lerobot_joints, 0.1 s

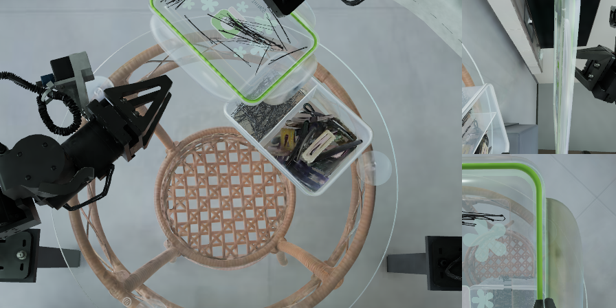R joints 44 121 124 -68 -4 0, 346 -43 207, 24 34 -91, 71 -70 -7, 2. L joints -65 74 19 49 -20 -87, 206 91 189, 70 -70 -11, 2 -14 99, 45. Camera -8 -6 854, 20 1 -98, 2 -100 -1
{"right_j1.pos": 44.5, "right_j2.pos": 121.2, "right_j3.pos": 123.7, "right_j4.pos": -68.5, "right_j5.pos": -4.1, "right_j6.pos": 0.4, "right_grip.pos": 2, "left_j1.pos": -65.4, "left_j2.pos": 74.1, "left_j3.pos": 18.8, "left_j4.pos": 48.8, "left_j5.pos": -20.4, "left_j6.pos": -87.4, "left_grip.pos": 47}

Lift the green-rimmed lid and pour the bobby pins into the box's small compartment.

{"right_j1.pos": 44.4, "right_j2.pos": 122.0, "right_j3.pos": 124.0, "right_j4.pos": -68.7, "right_j5.pos": -4.2, "right_j6.pos": 0.4, "right_grip.pos": 0, "left_j1.pos": -65.0, "left_j2.pos": 75.4, "left_j3.pos": 19.5, "left_j4.pos": 51.4, "left_j5.pos": -20.7, "left_j6.pos": -87.6, "left_grip.pos": 47}
